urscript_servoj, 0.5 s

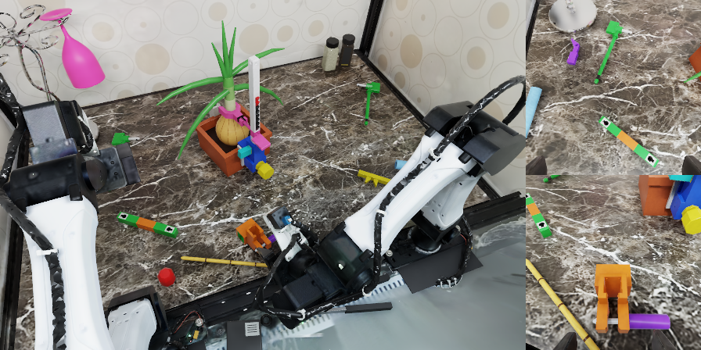R joints 103 100 55 -32 60 76, 71 34 89, 82 29 -50, 34 -94 1, 55. L joints -1 46 56 -55 0 0, 239 305 240, 70 0 -71, 0 -100 0, 94. Camera -237 166 730, 59 -21 -78, -34 -94 0
servoj([1.7970, 1.7528, 0.9574, -0.5650, 1.0543, 1.3205]) # right
rq_move(107) # right
servoj([-0.0109, 0.8082, 0.9812, -0.9527, 0.0082, 0.0041]) # left
rq_move(1) # left

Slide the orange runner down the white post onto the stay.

servoj([1.6847, 1.7883, 0.8904, -0.2851, 1.0217, 1.1184]) # right
rq_move(109) # right
servoj([-0.0134, 0.8045, 0.9745, -0.9472, 0.0037, -0.0034]) # left
rq_move(0) # left
